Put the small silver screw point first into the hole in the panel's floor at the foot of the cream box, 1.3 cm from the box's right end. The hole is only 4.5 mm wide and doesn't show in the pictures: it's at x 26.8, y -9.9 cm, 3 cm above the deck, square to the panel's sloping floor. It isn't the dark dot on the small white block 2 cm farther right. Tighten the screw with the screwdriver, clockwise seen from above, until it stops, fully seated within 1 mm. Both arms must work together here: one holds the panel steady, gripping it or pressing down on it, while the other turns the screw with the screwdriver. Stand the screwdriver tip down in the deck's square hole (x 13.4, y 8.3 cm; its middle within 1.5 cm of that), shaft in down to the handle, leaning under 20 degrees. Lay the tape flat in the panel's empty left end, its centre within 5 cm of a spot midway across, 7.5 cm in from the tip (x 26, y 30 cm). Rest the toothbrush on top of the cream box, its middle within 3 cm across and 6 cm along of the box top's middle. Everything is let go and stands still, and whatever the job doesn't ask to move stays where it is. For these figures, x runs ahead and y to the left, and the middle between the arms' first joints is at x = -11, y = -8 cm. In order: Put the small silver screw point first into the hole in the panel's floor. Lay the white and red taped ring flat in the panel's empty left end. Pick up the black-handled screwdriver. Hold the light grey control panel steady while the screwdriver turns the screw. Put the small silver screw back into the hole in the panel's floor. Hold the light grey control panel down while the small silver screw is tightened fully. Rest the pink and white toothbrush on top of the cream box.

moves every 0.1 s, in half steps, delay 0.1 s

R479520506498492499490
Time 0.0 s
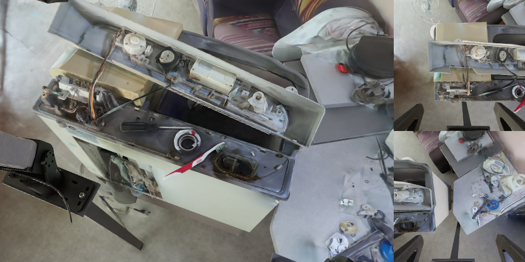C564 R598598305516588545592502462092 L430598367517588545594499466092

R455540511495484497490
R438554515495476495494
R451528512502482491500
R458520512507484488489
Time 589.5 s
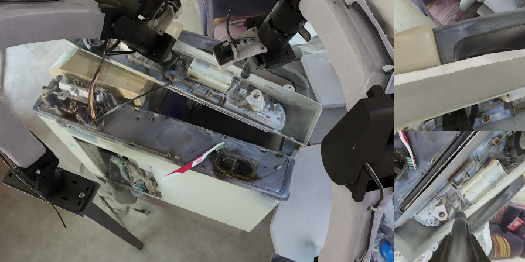C564 R529633353477596514462478590023 L480651378530585543582500442000

R500516500487532504490 L488520487492500508500
R501516498487538504490 L488520487491500507500
R501516498485538504490 L488520487491498507500
R501518498485538504490 L488520487491500507500
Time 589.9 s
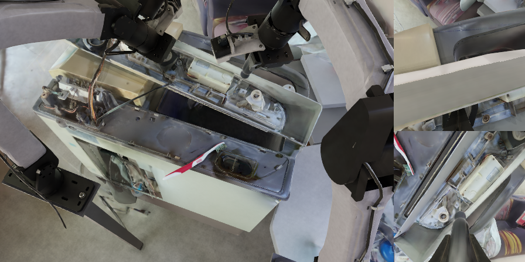C564 R529633354477596515475479595023 L480651378530585543582500442000

R501518496490514501490 L488520487491500507500
R502518493495494497490 L488520487491500507500
R502518493498476494490 L488520487491500507500
R502518493502466493490 L488520487491500507500
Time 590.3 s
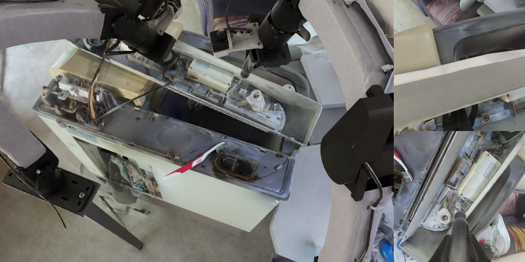C564 R529633354477596515484481597023 L480651378530585543582500442000

R502518493498480494490 L488520487491500507500
R501518496493500498490 L488520487491500507500
R501518496490516501490 L488520487491500507500
R501518496486528502490 L488520487491500507500
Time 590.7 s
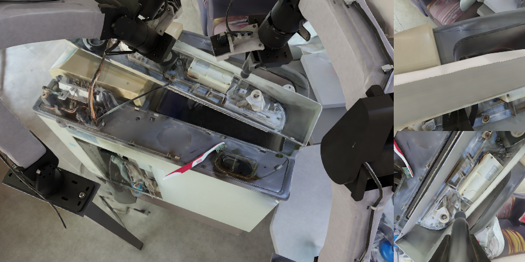C564 R529633354477596515478480595023 L480651378530585543582500442000

R501518496490512501490 L488520487491500507500
R502518493495492497490 L488520487491500507500
R502518493497486497490 L488520487491500507500
R502518493497488497490 L488520487491500507500
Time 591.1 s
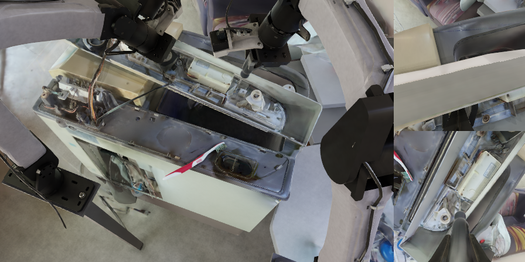C564 R529633354477596515484481597023 L480651378530585543582500442000

R502518493495490497490 L488520487491500507500
R502518493495492497490 L488520487491500507500
R502518493495492497490 L488520487491500507500
R502518493495492497490 L488520487491500507500
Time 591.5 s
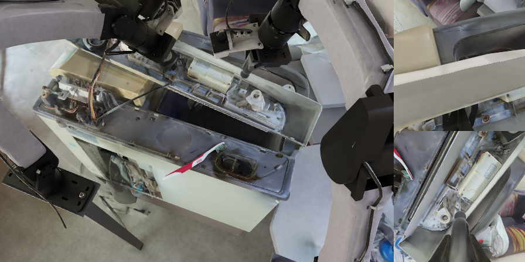C564 R529633354477596515483481597023 L480651378530585543582500442000

R500516494495494497490 L488520487491498507500
R502516493495496497490 L488520487491500507500
R502516493495496497490 L488520487491500507500
R502516493495496497490 L488520487491500507500
R500516494495496497490 L488520487491500507500
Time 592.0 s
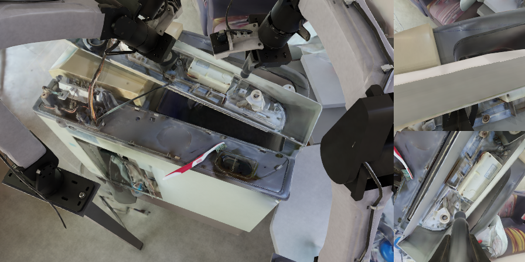C564 R529633354477596515481480596023 L480651378530585543582500442000

R502516493495496497490 L488520487491500507500
R503516495495496497490 L488520487491500507500
R501516496497486497490 L488520487491500507500
R501516496500474494490 L488520487491500507500
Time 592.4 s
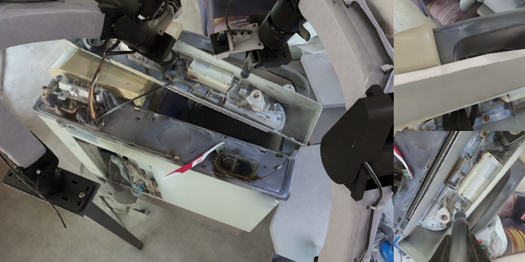C564 R529633354477596515480480596023 L480651378530585543582500442000

R501516496502466493490 L488520487491500507500
R501516496504460493490 L488520487491500507500
R501516496499480496490 L488520487491500507500
R501516498495502497490 L488520487492500508500
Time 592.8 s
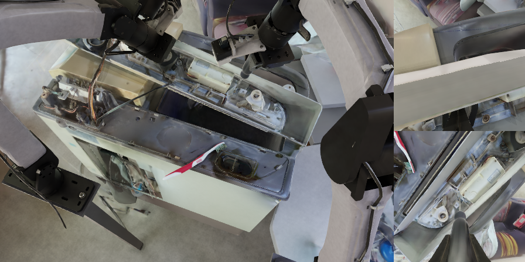C564 R529633354477596514468478592023 L480651378530585543582500442000

R501516498490520501490 L488520487491500507500
R501516498488532503490 L488520487491498507500
R501516498487536504490 L490520486491500507500
R501516496487538504490 L488520487491500507500
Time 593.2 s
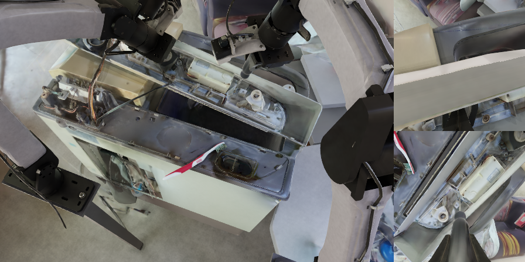C564 R529633354477596515473479594023 L480651378530585543582500442000

R501516496487536504490 L488520487491500507500
R502514493487536504490 L488520487491500507500
R502514493492514500490 L488520487491500507500
R500514494495496497490 L488520487491500507500
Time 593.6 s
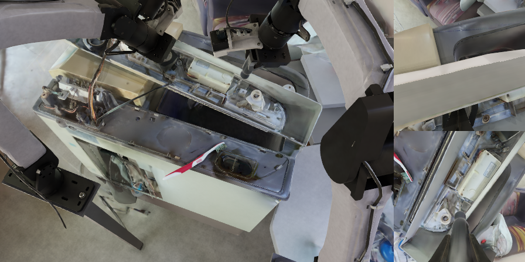C564 R529633354477596515487482598023 L480651378530585543582500442000

R502514491497490497490 L488520487491500507500
R502512491495492497490 L488520487491500507500
R502512491495494497490 L488520487491500507500
R502512491495496497490 L488520487491498507500
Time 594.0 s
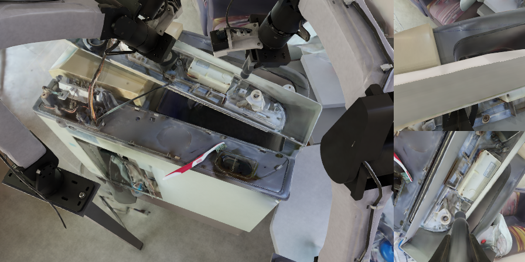C564 R529633354477596515486482597023 L480651378530585543582500442000

R502512493495496497490 L488520487491500507500
R500512494495496497490 L488520487491500507500
R500512494495498497490 L488520487491500507500
R502512493495498497490 L488520487491500507500
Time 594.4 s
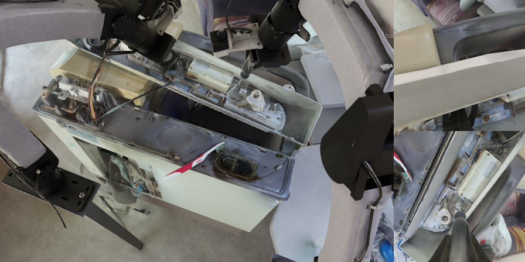C564 R529633354477596515486481597023 L480651378530585543582500442000

R502512493495498497490 L488520487491500507500
R502512493495498497490 L488520487491500507500
R500512494495498497490 L488520487491500507500
R502512491495498497490 L488520487491500507500
R502512493495498497490 L488520487491500507500
R500514494493504498490 L488520487491500507500
R500514494491510498490 L488520487491500507500
R500514494490516501490 L488520487491498507500
R503514495490522501490 L488520487491498507500
R503514495488526501490 L488520487491500507500
R500514494488526501490 L488520487491500507500
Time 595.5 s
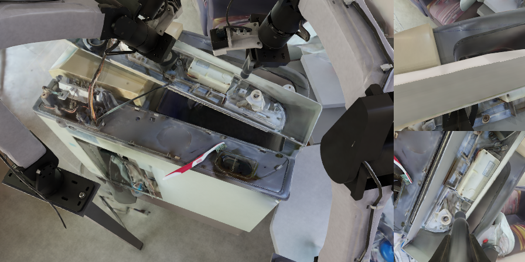C564 R529633354477596515491482598023 L480651378530585543582500442000

R500514494488520501490 L488520487491500507500
R502514493490514501490 L488520487491500507500
R502514491491510498490 L488520487491500507500
R502514491491508498490 L488520487491498507500
